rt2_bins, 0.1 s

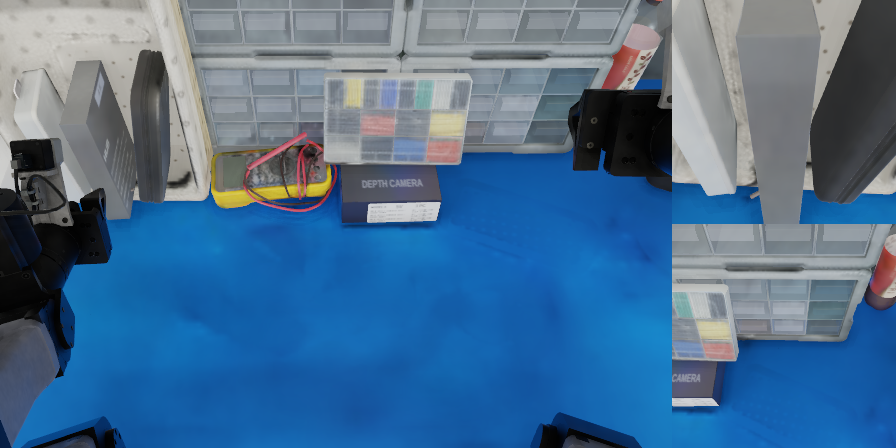R 273 -274 317, 84 1 -55, 0 -100 -1, 92. L 315 299 144, 94 5 -35, 5 -100 0, 45. Camera -126 3 704, 58 -1 -81, -1 -100 1

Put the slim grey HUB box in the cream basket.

1 128 128 128 128 128 128 0 128 128 128 128 128 128 130
